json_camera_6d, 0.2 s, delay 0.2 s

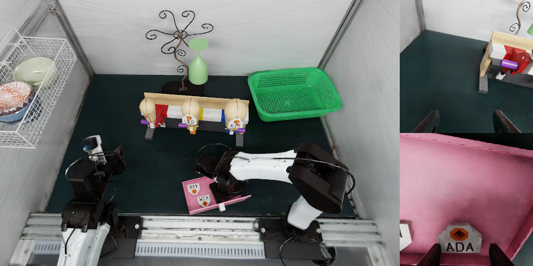R 93 232 847, 5 57 82, 92 -34 18, 55. L -300 59 787, 2 -63 78, 98 -14 -13, 61. Camera 861, 0 -54 -84
{"right": {"position": [0.093, 0.232, 0.847], "rotation": [-0.385, -0.747, 0.542, 0.922, -0.342, 0.183], "gripper": 0.055}, "left": {"position": [-0.300, 0.059, 0.787], "rotation": [-0.189, -0.763, -0.618, 0.982, -0.137, -0.132], "gripper": 0.061}}

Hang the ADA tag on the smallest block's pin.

{"right": {"position": [0.086, 0.229, 0.847], "rotation": [-0.386, -0.756, 0.528, 0.922, -0.335, 0.194], "gripper": 0.056}, "left": {"position": [-0.300, 0.059, 0.787], "rotation": [-0.189, -0.763, -0.618, 0.982, -0.137, -0.132], "gripper": 0.062}}
